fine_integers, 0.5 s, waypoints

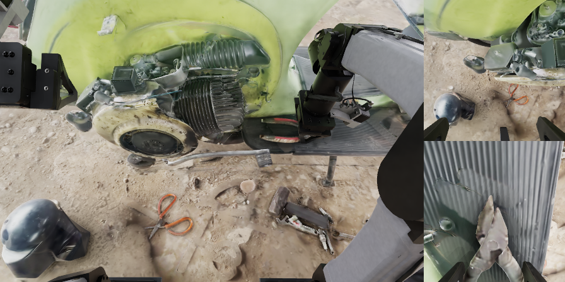R 364 -235 291, 0 -5 -100, -100 9 0, 59. L 272 255 516, 49 1 -87, 1 -100 -1, 92. Camera 47 2 755, 52 0 -86, 1 -100 1
36395,-23478,29097,20990,-22865,543,5930,27171,25542,51558,-30270,-31,-7892,9200

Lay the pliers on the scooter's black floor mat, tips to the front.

36282,-23327,28788,20955,-22941,335,8224,27165,25535,51569,-30272,-28,-7896,9200
